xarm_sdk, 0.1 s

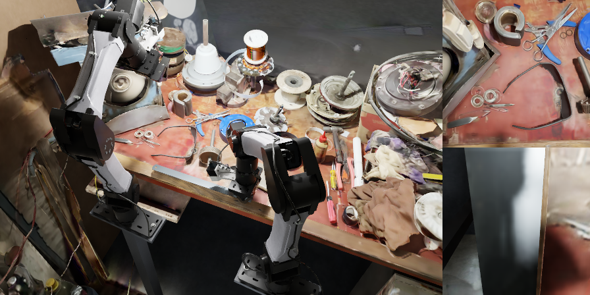R 186 -57 48, -2 -3 -100, 100 3 -2, 25. L 276 279 321, 49 2 -87, 0 -100 -2, 92. Camera -400 -253 999, 58 27 -77, 43 -90 0
right.set_servo_cartesian([185.8, -56.5, 48.2, -178.6, 1.4, 91.7])
right.set_gripper_position(233)
left.set_servo_cartesian([276.0, 278.7, 321.5, -178.5, -29.1, -0.8])
left.set_gripper_position(850)

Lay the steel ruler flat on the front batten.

right.set_servo_cartesian([186.9, -48.6, 40.3, -179.8, 0.0, 92.3])
right.set_gripper_position(0)
